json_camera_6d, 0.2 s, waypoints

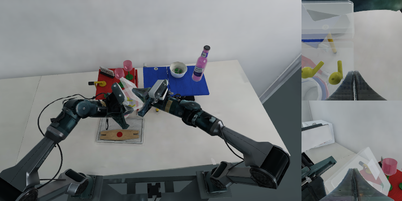R -57 -35 664, -88 -36 33, 48 -72 50, 0. L -83 39 710, 64 7 77, 49 73 -47, 2. Camera 916, 1 -54 -84
{"right": {"position": [-0.057, -0.035, 0.664], "rotation": [-0.055, -0.595, -0.802, 0.480, -0.720, 0.501], "gripper": 0.000}, "left": {"position": [-0.083, 0.039, 0.710], "rotation": [0.592, -0.680, -0.433, 0.492, 0.730, -0.475], "gripper": 0.002}}

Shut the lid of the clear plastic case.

{"right": {"position": [-0.070, -0.028, 0.667], "rotation": [-0.057, -0.599, -0.799, 0.502, -0.709, 0.495], "gripper": 0.000}, "left": {"position": [-0.083, 0.039, 0.710], "rotation": [0.592, -0.680, -0.433, 0.492, 0.730, -0.475], "gripper": 0.000}}
